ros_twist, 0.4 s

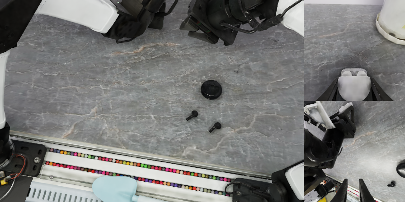R 273 -63 173, 23 54 -81, -13 -81 -58, 21. L 433 47 40, 80 -3 -60, -4 -100 0, 49. Camera -148 -61 695, 43 8 -90, 17 -99 0

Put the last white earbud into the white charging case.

right_twist: {linear: {x: 0.000, y: 0.000, z: 0.000}, angular: {x: 0.00, y: 0.00, z: 0.00}}
right_gripper: {position: 0.021}
left_twist: {linear: {x: -0.026, y: -0.002, z: -0.016}, angular: {x: 0.00, y: 0.00, z: 0.02}}
left_gripper: {position: 0.007}
